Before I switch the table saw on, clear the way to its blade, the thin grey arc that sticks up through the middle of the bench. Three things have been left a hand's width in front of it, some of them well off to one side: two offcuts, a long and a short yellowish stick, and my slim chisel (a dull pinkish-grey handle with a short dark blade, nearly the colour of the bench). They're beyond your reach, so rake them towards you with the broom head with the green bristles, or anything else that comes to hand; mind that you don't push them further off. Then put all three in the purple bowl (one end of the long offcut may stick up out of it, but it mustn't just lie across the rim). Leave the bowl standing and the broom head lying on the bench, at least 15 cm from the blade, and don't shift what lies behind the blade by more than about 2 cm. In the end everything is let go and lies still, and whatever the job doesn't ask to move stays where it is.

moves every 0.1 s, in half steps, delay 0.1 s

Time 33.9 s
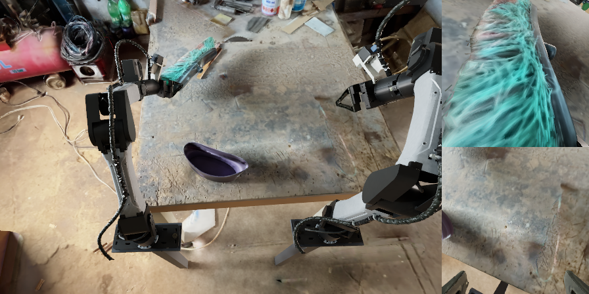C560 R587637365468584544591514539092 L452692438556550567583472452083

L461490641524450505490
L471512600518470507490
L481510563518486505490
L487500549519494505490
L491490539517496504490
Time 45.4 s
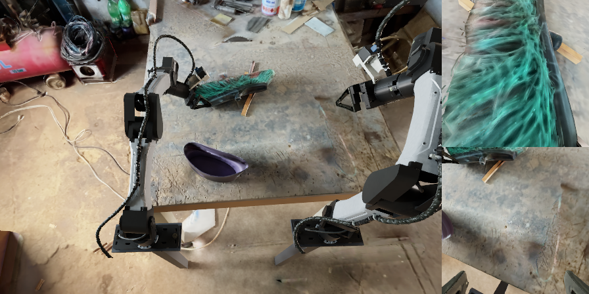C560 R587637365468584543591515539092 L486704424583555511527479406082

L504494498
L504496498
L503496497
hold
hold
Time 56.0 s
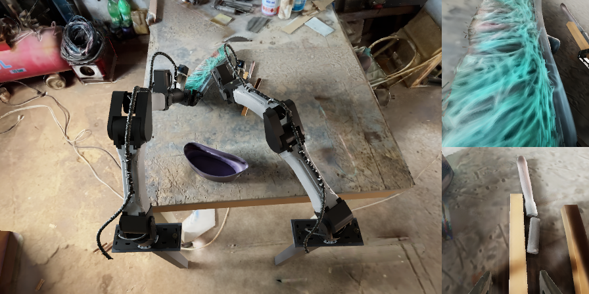C560 R519708443528563572593499464046 L471704434555555563582479447082

R503502497
R501502497
R503504497
R503502497
R501504497500500500462
R501504497500500500462
R503504497499500498480
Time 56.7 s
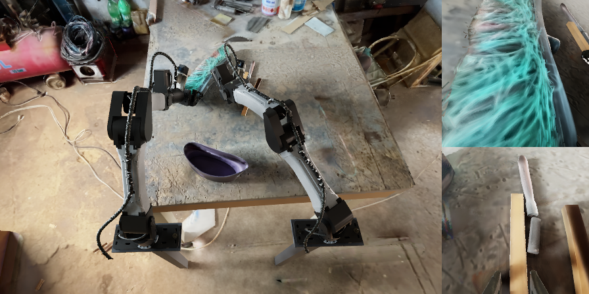C560 R518708443528563572594499465015 L471704434555555563582479447082

R503502497499500498494
R503502497499500498494
R503502497499500498494
R499460492503500501490
R493418490507500506490
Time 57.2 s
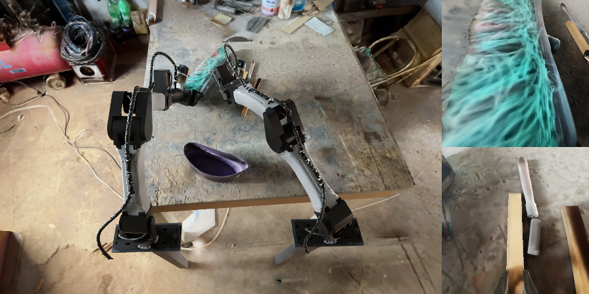C560 R519708443528563573594499465015 L471704434555555563582479447082

R489384474507500506490
R479352466509500507490
R472316451512494508490
R460292437516486511490
R456290410513468510490
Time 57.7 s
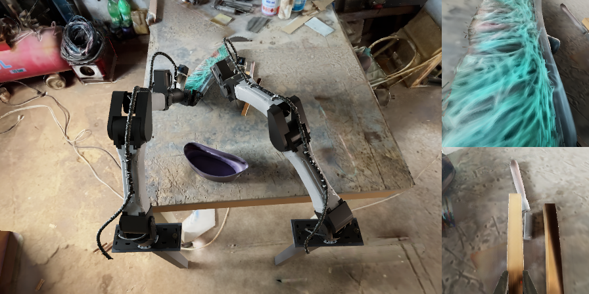C560 R519698435529567569594493467015 L471704434555555563582479447082

R452298394508454509490
R448334376503438507490
R439364374503426507490
R433408366501418506490
R425434367501414506490
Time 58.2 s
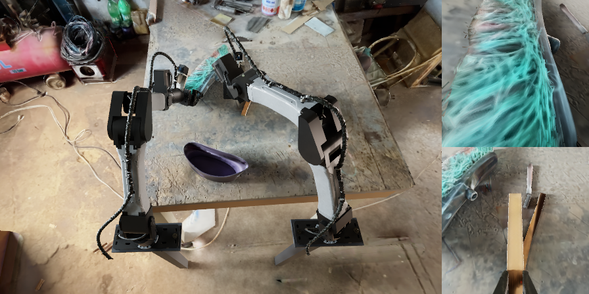C560 R515674405505574567599490504015 L471704434555555563582479447082

R420444367500414509490
R418442368500414511490
R418438366501414513490
R421438362500412515490
R425442358499412513490
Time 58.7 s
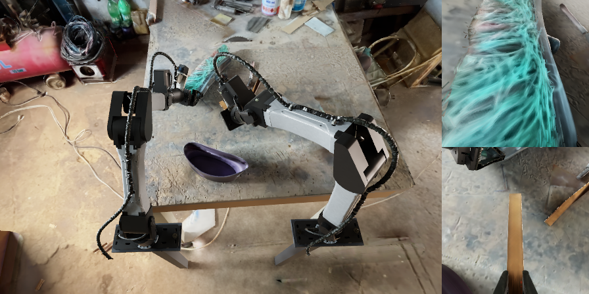C560 R507675378478582553586491550015 L471704434555555563582479447082

R429450352496412511490
R437454360495418509490
R443458368493426509490
R455460402496444511490
R465460430498458512490
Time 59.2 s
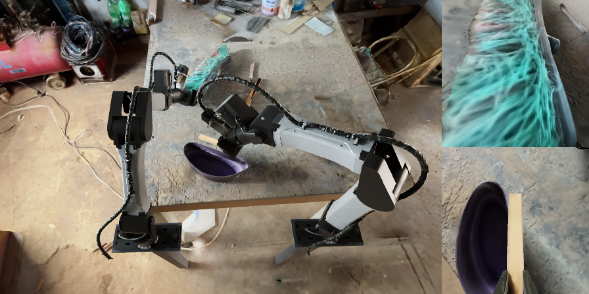C560 R498674350458586527551498586015 L471704434555555563582479447082

R471476464500474509490
R474492485500486504490
R474488496502492506490
R473486499503494507490
R474478500505496511490
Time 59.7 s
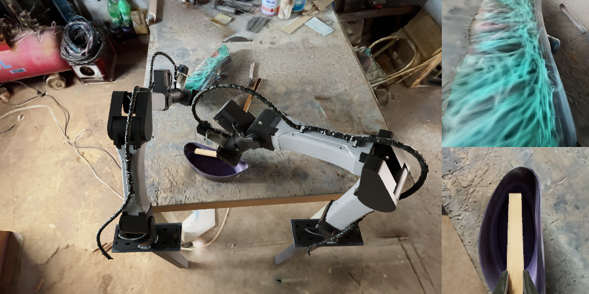C560 R497677344458589518540501592015 L471704434555555563582479447082

R475470502506496513490
R475470502506496513490
R473468503506496513490
R474470505506498513490
R477470508507498512490
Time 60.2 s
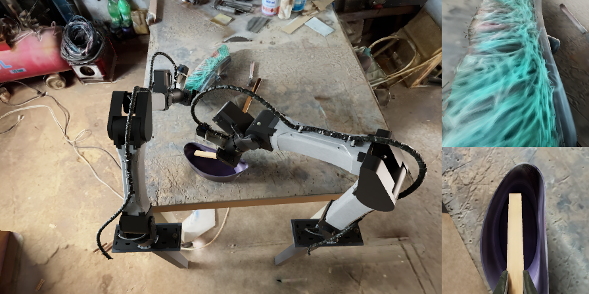C560 R496677343458589517539501592015 L471704434555555563582478447082

R480472509507500510490
R486476508506500508490
R492482506502500506490
R499492503
R503496501
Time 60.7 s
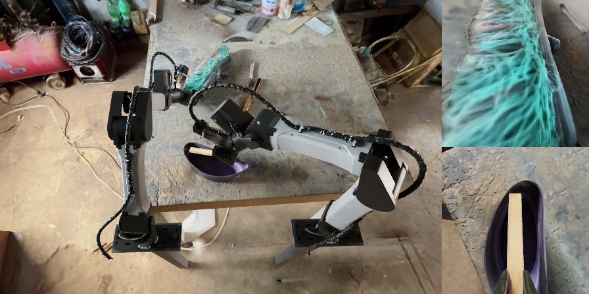C560 R493674344453587518538501593015 L471704434555555563582478447082

R504498500
R504498500
hold
hold
hold
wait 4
